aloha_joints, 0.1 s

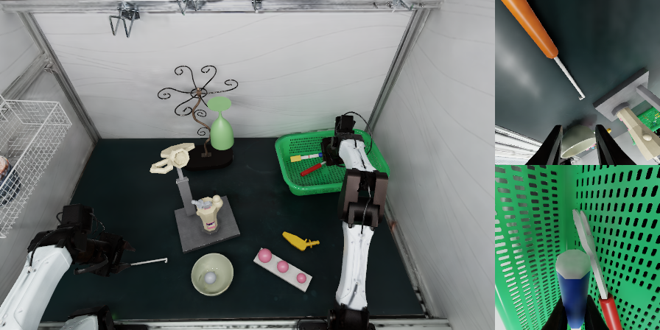R joints -8 142 122 -36 -7 75, 609 -374 64, 57 4 -82, -81 -14 -57, 18. L joints 9 57 39 -59 23 -67, 187 269 100, 27 -36 -89, 91 -21 36, 38. Camera -140 -65 878, 65 0 -76, -1 -100 0
[0.157, 0.992, 0.681, -1.025, 0.408, -1.176, 0.41, -0.143, 2.470, 2.138, -0.635, -0.128, 1.314, 0.19]

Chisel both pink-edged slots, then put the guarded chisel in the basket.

[0.256, 1.027, 0.654, -1.009, 0.298, -1.292, 0.42, -0.153, 2.489, 2.125, -0.620, -0.143, 1.311, 0.00]
